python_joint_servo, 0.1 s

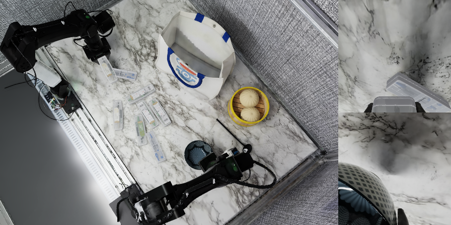R joints -11 104 77 -69 -14 -10, 306 -325 84, -5 25 -97, -4 -97 -25, 5. L joints 6 85 56 -65 9 -76, 226 302 76, -4 -17 -99, 99 -13 -2, 39. Camera 146 -298 1167, 15 21 -97, 81 -59 0
right.servo_j([-0.186, 1.812, 1.349, -1.212, -0.237, -0.176])
right.gripper.move(0.005)
left.servo_j([0.111, 1.476, 0.975, -1.131, 0.165, -1.332])
left.gripper.move(0.039)

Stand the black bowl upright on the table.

right.servo_j([-0.215, 1.788, 1.259, -1.124, -0.256, -0.239])
right.gripper.move(0.000)
left.servo_j([0.237, 1.592, 1.089, -1.137, 0.162, -1.233])
left.gripper.move(0.032)
